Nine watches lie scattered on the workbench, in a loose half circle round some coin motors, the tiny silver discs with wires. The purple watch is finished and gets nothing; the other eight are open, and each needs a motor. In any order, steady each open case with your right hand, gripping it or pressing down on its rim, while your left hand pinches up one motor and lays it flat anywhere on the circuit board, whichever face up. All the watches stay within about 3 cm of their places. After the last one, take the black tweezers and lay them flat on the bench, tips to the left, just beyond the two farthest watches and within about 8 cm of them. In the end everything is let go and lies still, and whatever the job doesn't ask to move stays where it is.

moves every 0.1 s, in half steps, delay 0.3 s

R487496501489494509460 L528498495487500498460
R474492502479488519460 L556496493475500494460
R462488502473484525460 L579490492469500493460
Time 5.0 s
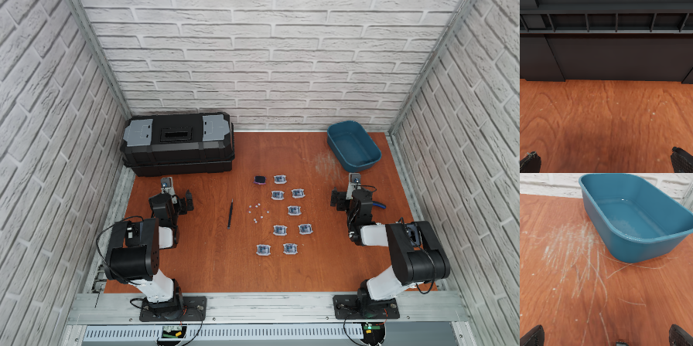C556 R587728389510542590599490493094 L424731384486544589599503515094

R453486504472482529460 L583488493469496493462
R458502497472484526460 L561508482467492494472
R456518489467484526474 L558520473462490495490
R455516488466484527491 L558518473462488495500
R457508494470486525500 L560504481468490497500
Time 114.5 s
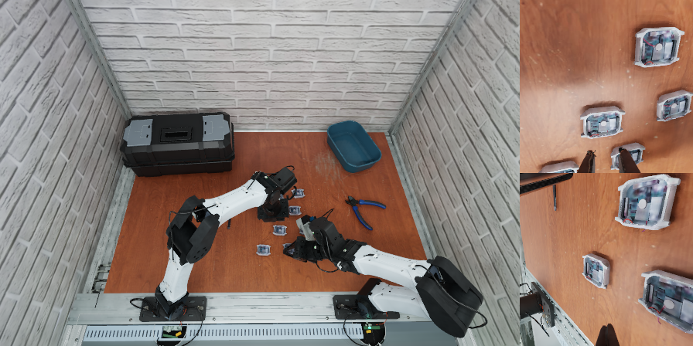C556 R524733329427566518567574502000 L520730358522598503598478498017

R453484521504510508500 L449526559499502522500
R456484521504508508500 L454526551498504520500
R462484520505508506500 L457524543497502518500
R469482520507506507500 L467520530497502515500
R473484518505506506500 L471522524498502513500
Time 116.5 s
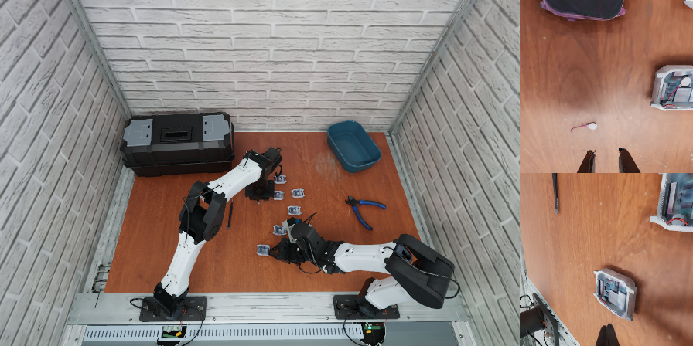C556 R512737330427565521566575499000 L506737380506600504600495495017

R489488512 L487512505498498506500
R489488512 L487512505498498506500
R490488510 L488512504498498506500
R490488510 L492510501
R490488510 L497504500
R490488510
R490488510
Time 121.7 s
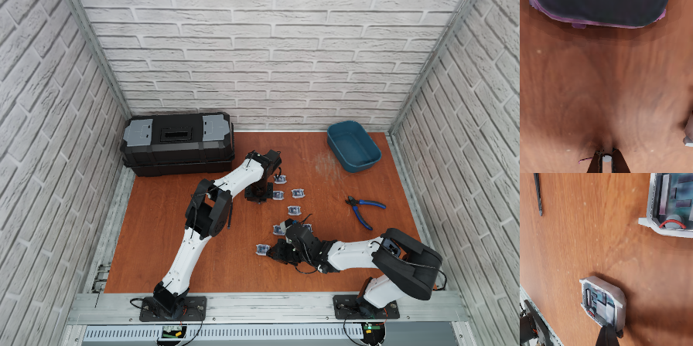C556 R510742330429568520568573496000 L504745381500600499600500496006

R519528491492500490500 L499416504511500495500
R519528491492500490500 L501400506512500494500
R519528491492500490500 L505394482512500486500
R519528491492500490500 L507404451509500480500
R519528491492500490500 L506428443504500481500
R517528490492500490500 L514452432502500480500
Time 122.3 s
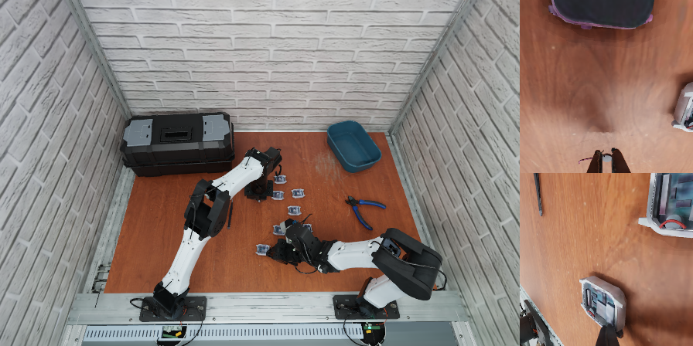C556 R510742330429568520568573496000 L504737382501600502600499496006

R519528491492500490500 L527470424503502478500
R519528491492500490500 L530480406502502477500
R519528491492500490500 L531474431503500478500
R519528491492500490500 L534472441508498474500
R519528491492500490500 L533478440508498474500
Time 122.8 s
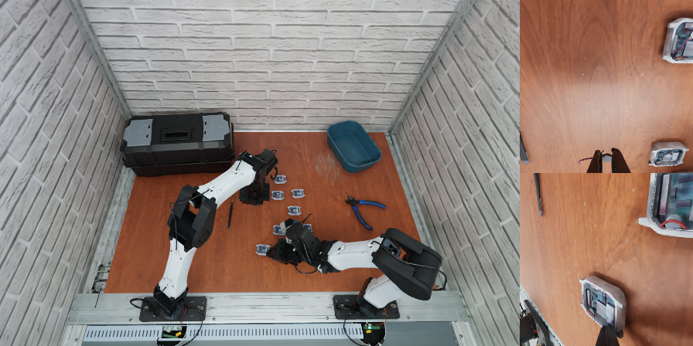C556 R510742330429568520568573496000 L501731367506600500600494495006

R519528491492500490500 L527488416504498473500
R519528491492500490500 L530484433504500476500
R519528491492500490500 L532488437506498475500
R519528491492500490500 L530494443506498475500
R519528491492500490500 L526500435504498476500
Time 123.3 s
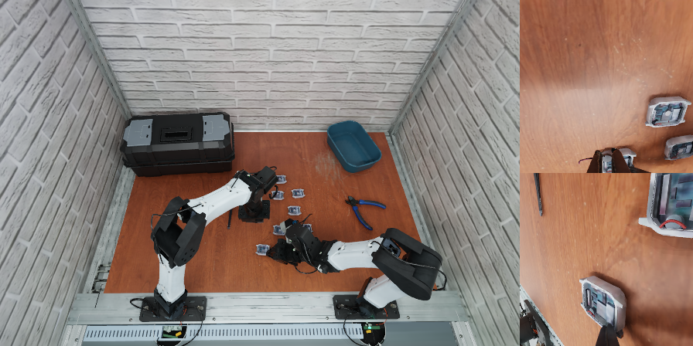C556 R510742330429568520568573496000 L503731352514599500599486494006

R519528491492500490500 L527496444504498476500
R519528491492500490500 L529490462503498478500
R519528491492500490500 L526494474505498479500
R519528491492500490500 L522500479504498481500
R519528491492500490500 L518504478503498482500
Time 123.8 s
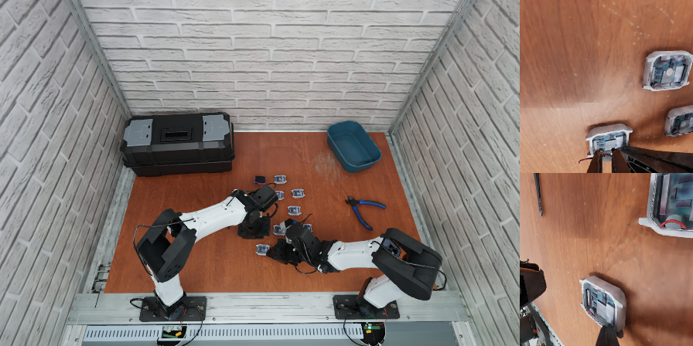C556 R510742330429568520568573496000 L505734341522598501597478494006

R519528491492500490500 L518500481503500482500
R519528491492500490500 L520496485503500482500
R519528491492500490500 L520494485504500483500
R519528491492500490500 L520494482504500483500
R519528491492500490500 L518494481503502485500
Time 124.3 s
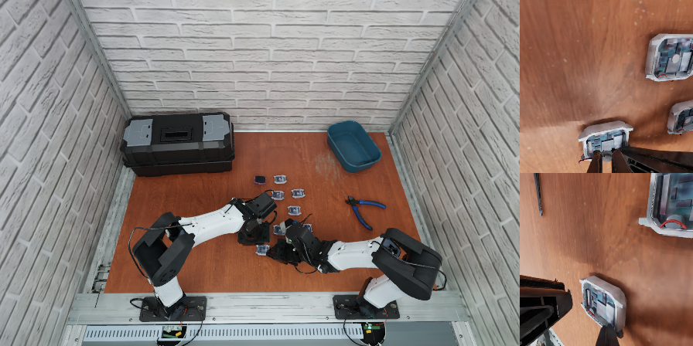C556 R510742330429568520568573496000 L506737338526597501597475495006

R519528491492500490500 L516490487502502487500
R520528489492500490500 L516486492502500487500
R519528491492500490500 L515486493502500487500
R519528491492500490500 L513486492502500490500
R519528491492500490500 L511486491502500490500
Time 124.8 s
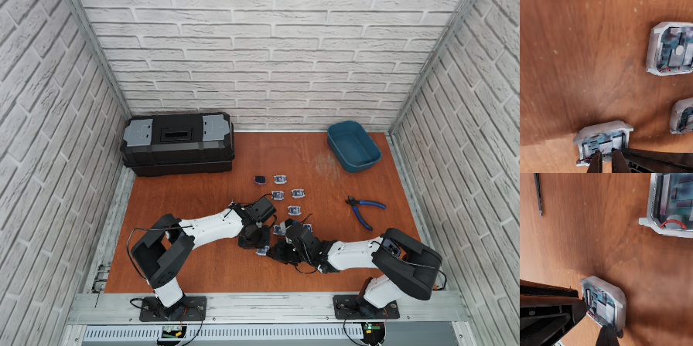C556 R510742330429568520568573496000 L507739336528596502596472494006

R520528489492500490500 L511484491502500490500
R520528489492500490500 L511484491502502490500
R519528491492500490500 L511484491501502491500
R519528491492500490500 L511486491501502491500
R520528489492500490500 L510486490501502491500
